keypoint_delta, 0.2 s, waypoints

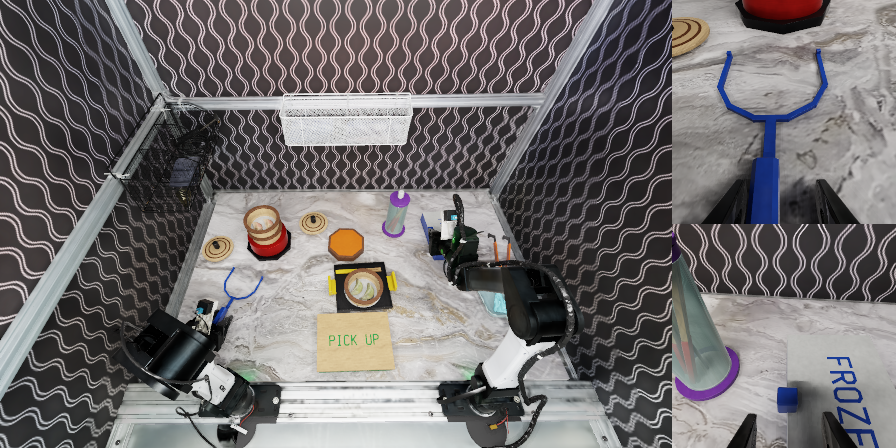R 319 781 590, -9 38 92, 100 1 10, 39. L -347 863 338, 28 48 83, 94 1 -33, 44. Camera 879, -1 78 62, 100 1 0

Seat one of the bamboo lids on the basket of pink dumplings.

R500500500496499500505499501 L501500500496499502504500499
